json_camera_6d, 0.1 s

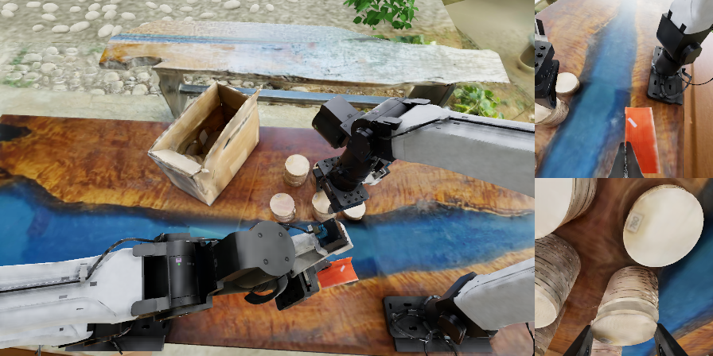R 131 47 563, -17 51 84, 36 83 -43, 54. L 92 143 419, 82 15 55, 25 78 -57, 1. Camera 580, 1 -46 -89
{"right": {"position": [0.131, 0.047, 0.563], "rotation": [0.916, -0.235, 0.324, 0.363, 0.827, -0.428], "gripper": 0.054}, "left": {"position": [0.092, 0.143, 0.419], "rotation": [0.515, -0.608, -0.604, 0.247, 0.780, -0.575], "gripper": 0.001}}

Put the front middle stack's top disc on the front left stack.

{"right": {"position": [0.143, 0.040, 0.526], "rotation": [0.916, -0.234, 0.325, 0.363, 0.827, -0.429], "gripper": 0.043}, "left": {"position": [0.094, 0.139, 0.420], "rotation": [0.510, -0.613, -0.604, 0.256, 0.778, -0.574], "gripper": 0.000}}
